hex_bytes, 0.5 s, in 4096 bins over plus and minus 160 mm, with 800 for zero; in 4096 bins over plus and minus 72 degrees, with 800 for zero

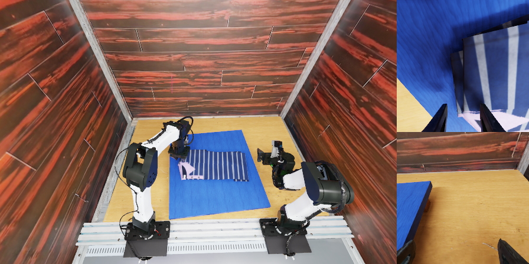R 383 765 526, -8 29 95, 100 7 7, 92. L -107 766 471, -1 100 -3, 97 0 -25, 39. Camera 867, -1 75 66, 100 1 0

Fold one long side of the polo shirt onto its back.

8008008008008008000007FC803809800800800958
